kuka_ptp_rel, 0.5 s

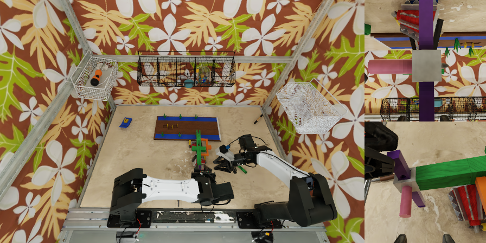R joints 11 79 44 -38 -61 -59, 218 -110 126, -4 88 -48, 98 -6 -20, 32. L joints -83 101 74 -50 -60 107, 191 -29 164, 87 -1 -50, 2 100 2, 30. Camera -109 64 874, 63 0 -78, 0 -100 1

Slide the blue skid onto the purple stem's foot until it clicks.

R: PTP_REL {A1 -2.49, A2 -1.89, A3 -13.29, A4 21.83, A5 -5.44, A6 1.03}
R: GRIP(34.4)
L: PTP_REL {A1 3.20, A2 -7.39, A3 -2.67, A4 -6.28, A5 5.68, A6 -13.25}
L: GRIP(31.0)
